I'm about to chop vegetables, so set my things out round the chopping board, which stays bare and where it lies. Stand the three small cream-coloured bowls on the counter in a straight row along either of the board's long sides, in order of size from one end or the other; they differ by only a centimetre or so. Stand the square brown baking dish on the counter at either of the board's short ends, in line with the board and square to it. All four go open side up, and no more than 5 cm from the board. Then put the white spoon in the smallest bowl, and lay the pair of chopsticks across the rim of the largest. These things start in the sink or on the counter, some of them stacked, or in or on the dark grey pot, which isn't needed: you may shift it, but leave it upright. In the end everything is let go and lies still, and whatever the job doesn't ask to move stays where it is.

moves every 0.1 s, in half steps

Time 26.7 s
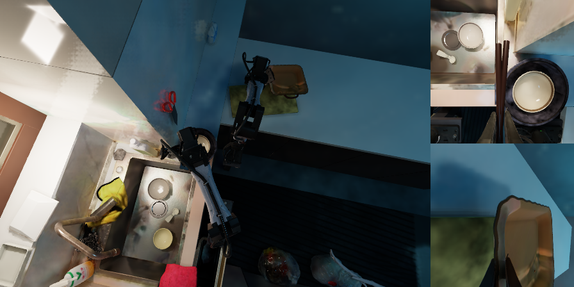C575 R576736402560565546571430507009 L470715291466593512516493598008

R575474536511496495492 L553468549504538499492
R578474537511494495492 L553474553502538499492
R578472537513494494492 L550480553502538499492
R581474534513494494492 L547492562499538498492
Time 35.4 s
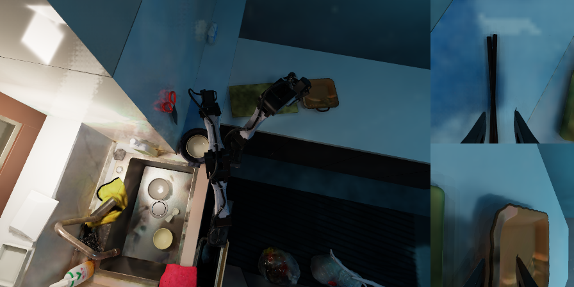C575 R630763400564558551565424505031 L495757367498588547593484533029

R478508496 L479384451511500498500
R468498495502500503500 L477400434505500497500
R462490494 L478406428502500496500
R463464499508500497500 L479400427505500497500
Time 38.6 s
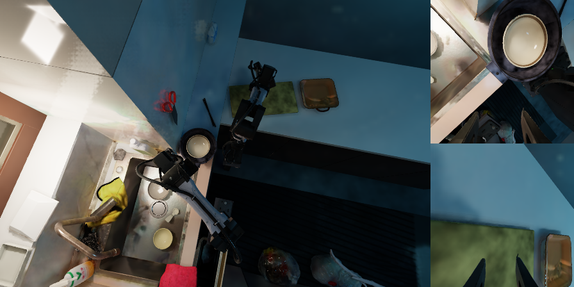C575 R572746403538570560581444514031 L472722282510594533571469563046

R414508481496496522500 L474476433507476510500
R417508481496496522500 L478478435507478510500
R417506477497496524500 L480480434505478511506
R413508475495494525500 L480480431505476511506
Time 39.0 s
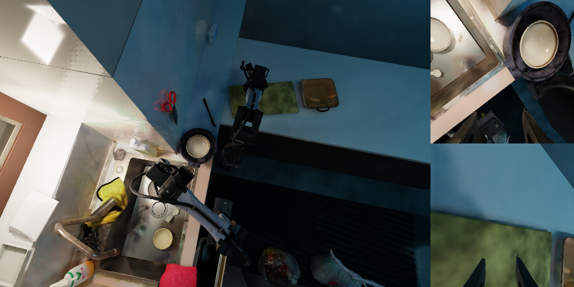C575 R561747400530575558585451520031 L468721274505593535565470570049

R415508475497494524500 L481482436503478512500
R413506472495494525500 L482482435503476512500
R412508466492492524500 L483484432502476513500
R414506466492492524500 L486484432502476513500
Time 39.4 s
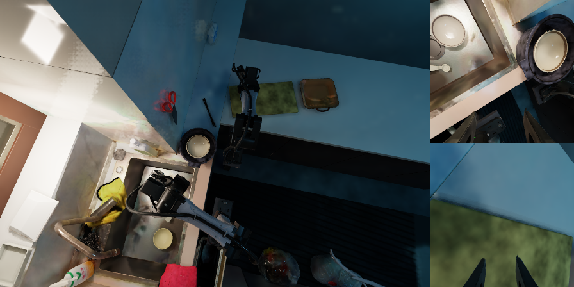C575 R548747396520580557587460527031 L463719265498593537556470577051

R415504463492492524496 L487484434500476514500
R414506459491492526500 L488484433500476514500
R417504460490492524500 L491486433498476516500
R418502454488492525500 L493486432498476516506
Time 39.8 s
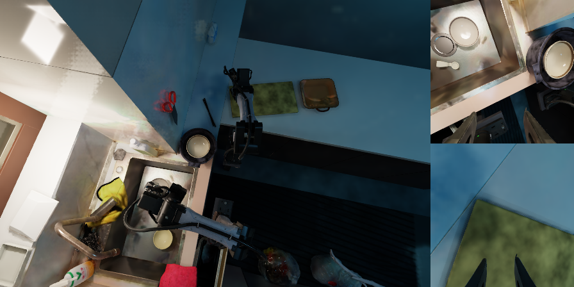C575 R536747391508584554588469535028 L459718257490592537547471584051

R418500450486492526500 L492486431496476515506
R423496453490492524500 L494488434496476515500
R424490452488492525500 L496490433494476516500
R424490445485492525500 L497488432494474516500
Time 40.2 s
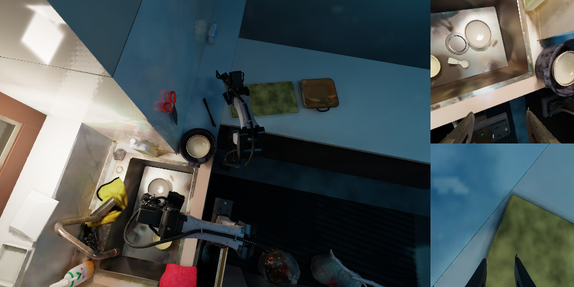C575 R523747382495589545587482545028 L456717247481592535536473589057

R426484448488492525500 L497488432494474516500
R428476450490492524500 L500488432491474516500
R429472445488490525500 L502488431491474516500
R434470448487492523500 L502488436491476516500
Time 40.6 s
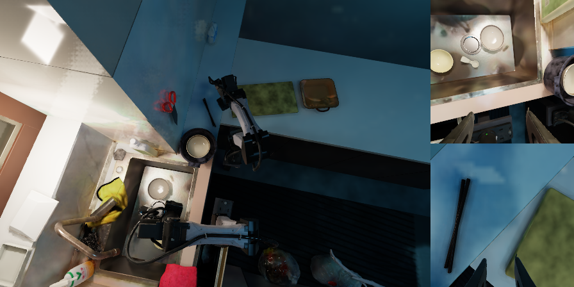C575 R513747372484592536584494553028 L454715238473591531525476594057

R437466446488492525500 L503488433491474516500
R437464439485490525500 L504490432490474517500
R441464441486492522500 L505490436490476517500
R444462439486492522500 L507488435488476518500
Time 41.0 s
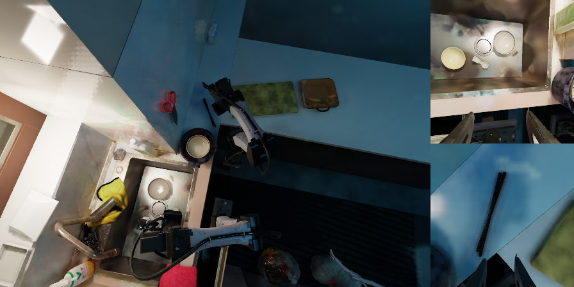C575 R506744363476593527581504559028 L454715230467591526515478596057

R448462431483490521500 L507486432487474516500
R455464437483492521500 L508486437487474516500
R457462433482492520500 L510486436487474516500
R460464426478490517500 L513486431487472516500
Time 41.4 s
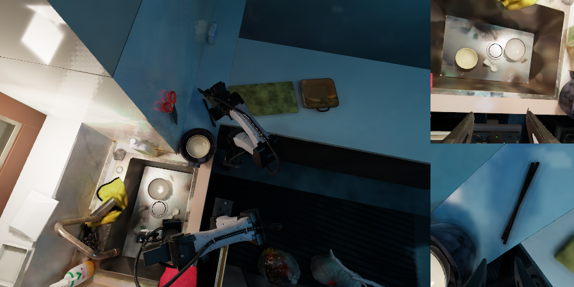C575 R500741352468593516575514564028 L453713222460590519504481598057

R466466431480492516500 L515488437486474515500
R469466429480492516500 L517486436484474516500
R473466421477490516500 L518484430483472514500
R478468435480492513500 L519486439485476513500
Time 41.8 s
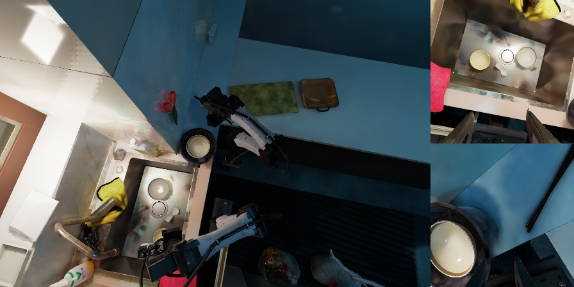C575 R496738341463593503569525568028 L454712212454588509491485598057

R481476436479492512500 L521486435482474512500
R485484428478492507500 L526482427481470515500
R487498434480494506500 L532480418480466513500
R489512452485500506500 L534482426479468512500
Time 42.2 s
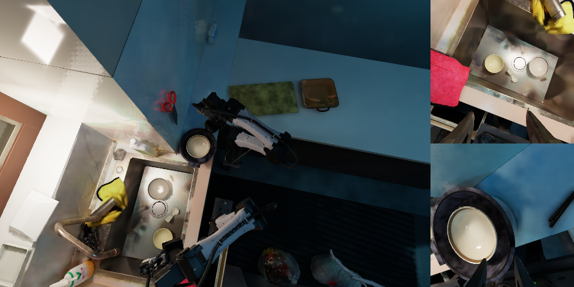C575 R493736331459591493561533572028 L456710199449586496475489596057

R495522467487504502500 L530484444482476510500
R496526473489504498500 L531484453482478510500
R497522481492504498500 L530486458484480508500
R499524484492506498500 L527486462486482507500
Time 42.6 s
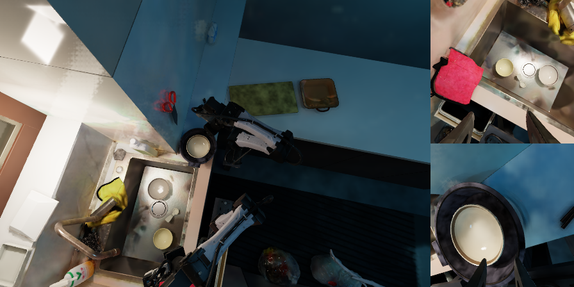C575 R492739328457590491560536571028 L458709191447584487466493594057

R501522487493506497500 L525488469485484506500
R502518489495504496500 L522488475486488505500
R503512493495504496500 L523488480486488505500
R504510495498504497500 L524488479487488506500
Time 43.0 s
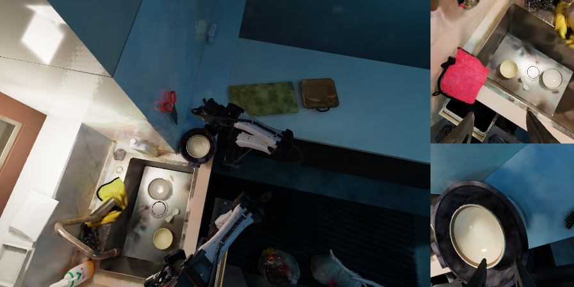C575 R492740327457590490561537570028 L459709189447583484463494593057

R504508495 L525488476487486506500
R504508495 L523488477487486506500
R505508497 L520488484489490505500
R505508497 L519490489491492504500
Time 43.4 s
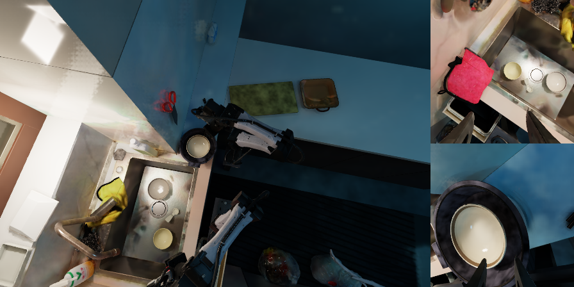C575 R492740326457590490561537570028 L460708185447582480459495591057

R505508497 L517490493491492504500
R505508497 L517490496491494504500
R505508497 L515490497491494504500
R505508497 L515490497491494504500
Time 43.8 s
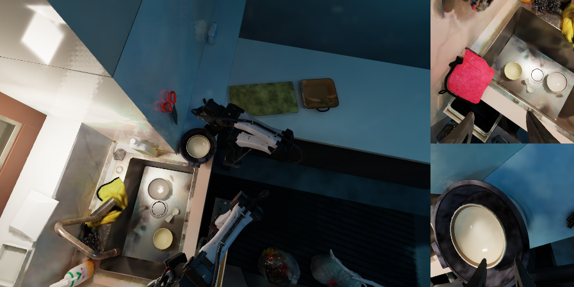C575 R492740326457590490561537570028 L460708185447582480459496591057

R503508498 L515490497491494504500
R502504499 L515490497491494504500
L515490497491494504500
L514492495492494503500
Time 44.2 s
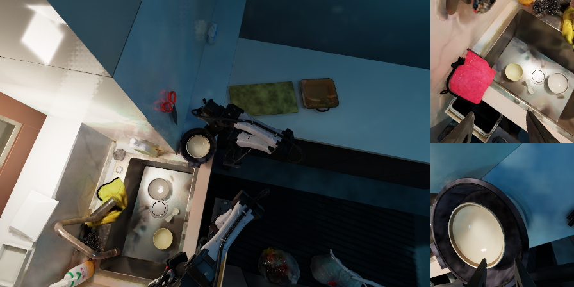C575 R492741326458590490562537569028 L461707185446581478458497591057

L511496495496494501500
L507502496
L505502497
L503502498
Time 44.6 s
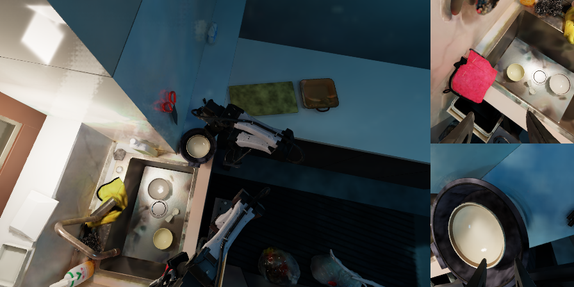C575 R492741326458590490562537569028 L462707185446581476458498591057

L502500496
L503500498
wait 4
R497510499500500500492
R492520498500500500492
R492528496
R494530494
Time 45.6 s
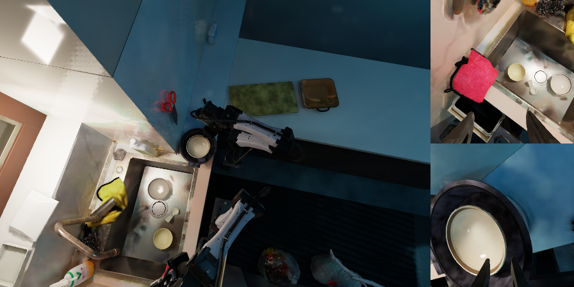C575 R490744326457590490561537570021 L462707185447581475457499590057

R496532493
R496532493
R497532492
R497530492
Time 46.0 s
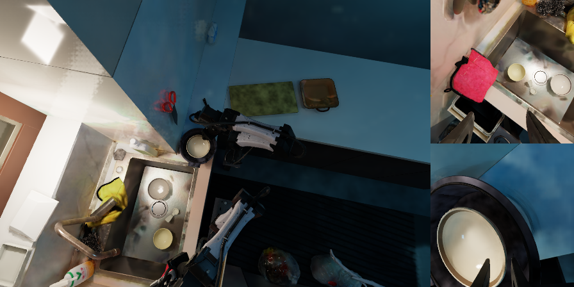C575 R489749324457590490561537570021 L462707185447581475457499590057

R497528492
R497526492
R501518497
R504512499
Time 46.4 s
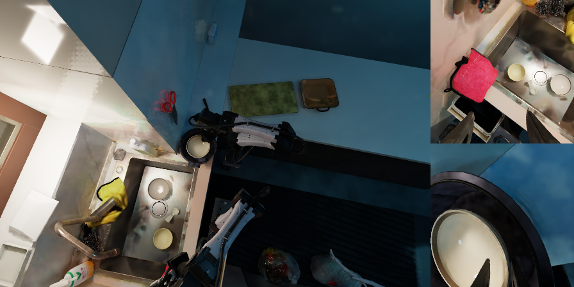C575 R488752323456589489561538570021 L462707185447581475457499590057

R507508503
R507508503
R507508503499502496480
R507508503499502496480
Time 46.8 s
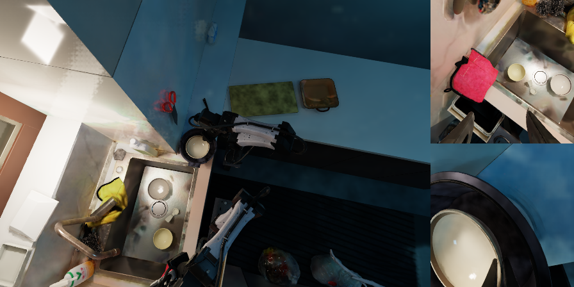C575 R488753323457590490562537569005 L462707185447581475457499590057

R506504501498500497495
R503504501
R504504499
R503504498
R503480498
R504458499
R500430500
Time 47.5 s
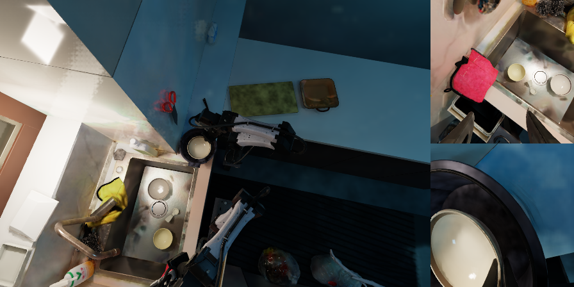C575 R491751322462592488564535569005 L462707185447581475456499590057

R486406505502500506496
R478392507503500512496
R481394508502500511496
R485400506501500509496
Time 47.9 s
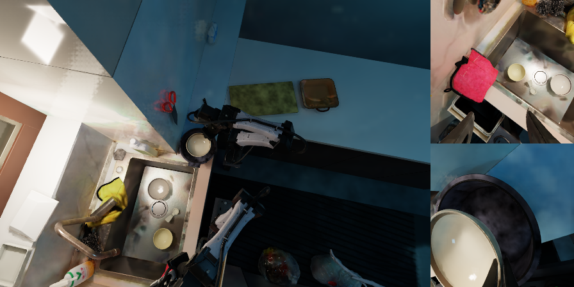C575 R490738323462592489564535569005 L462707185447581475456499590057

R485404503501500509496
R487430502501500509496
R488454503501500509496
R491472501500500507496
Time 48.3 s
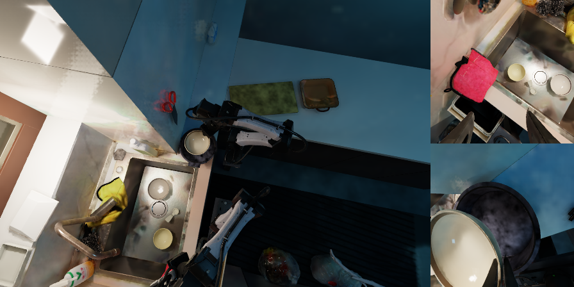C575 R489731323460591490563535569005 L462707185447581475456499590057

R493474500500500507496
R493474500500500507496
R493474500500500507496
R493474500500500507496
R493474500500500507496
R493474500500500507496
R493478500499500506496
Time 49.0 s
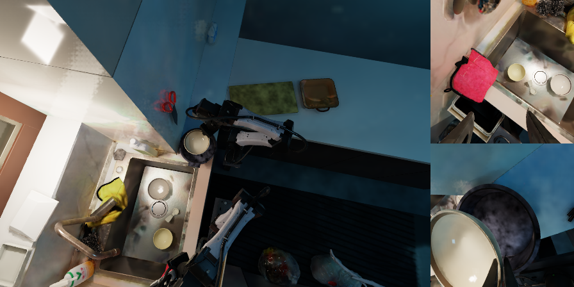C575 R489729324459591491563535569005 L462707185447581475456499590057

R494486499
R499492498
R499496498
R498496497
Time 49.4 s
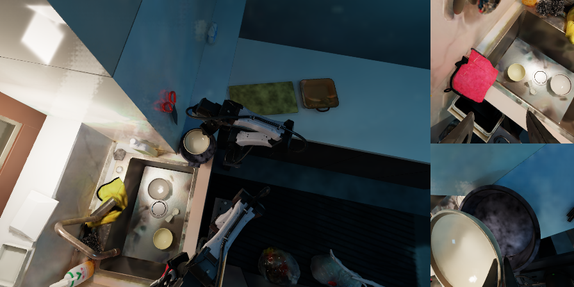C575 R489729324459591491563536569005 L462707185447581475456499590057

R498496497
R498496497
R496496498
R496496498
R498496497
R498496497
R496494498
R496494498
R498494497
R498496497
R498496497
R501496516498510501496
R505494535498520501496
R506494549500526500496
R506494552500526500496
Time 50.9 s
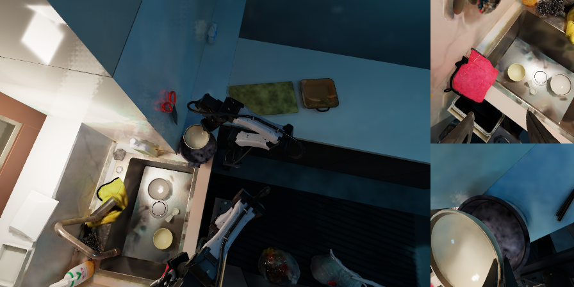C575 R489728328459591495570535562005 L462707185447581475456499590057

R509494552500524500496
R513494554499524498496
R515492555500524500496
R513492554500524500496
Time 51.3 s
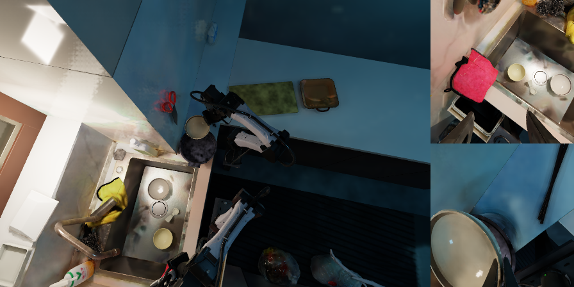C575 R492728339461592504583533545005 L462707185447581475456499590057

R514490556500524500496
R516490559500524500496
R518490565501526502496
R520490569501526502496
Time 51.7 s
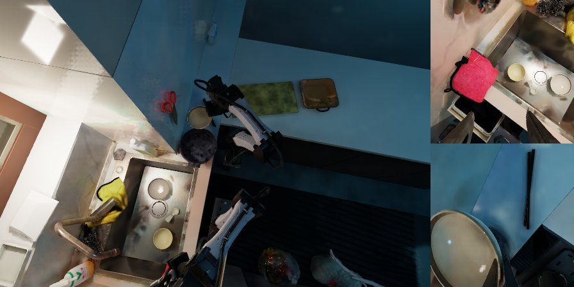C575 R496728350465593509591531529005 L462707185447581475456499590057

R520488576502526503496
R520486583503526505496
R509490557502514503496
R513490554502514503496
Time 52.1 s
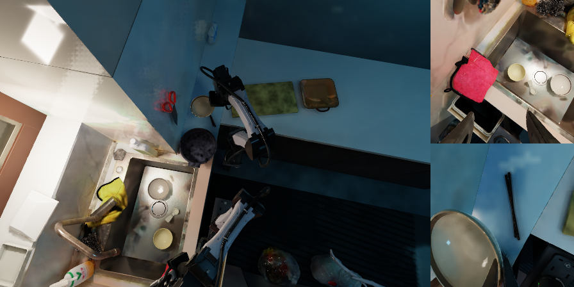C575 R499727361467593515594531514005 L462707185447581475456499590057

R519490564503516505496
R519490564503516505496
R522494565503516505496
R527492569503518505496
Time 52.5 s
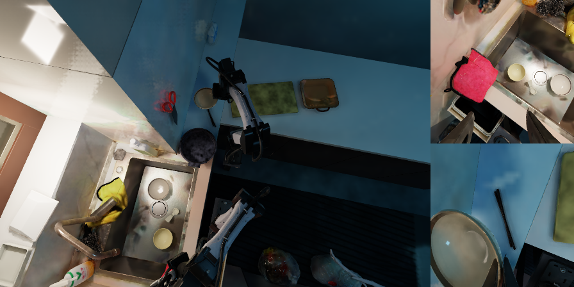C575 R504727371470593519595531502005 L462707185447581475456499590057

R527492569503518505496
R532494568503518505496
R537496569503518505496
R541498571503518505496
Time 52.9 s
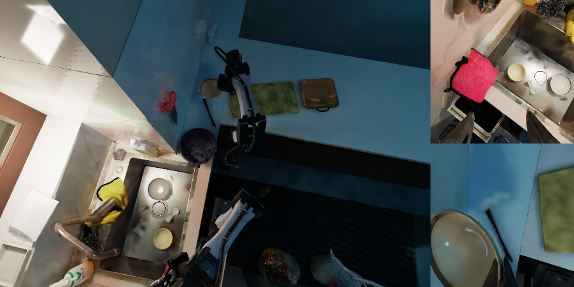C575 R510727382472593523594531489005 L462707185447581475456499590057

R544500569503518505496
R548500567504518507496
R552500569504520507496
R534498550503512505496
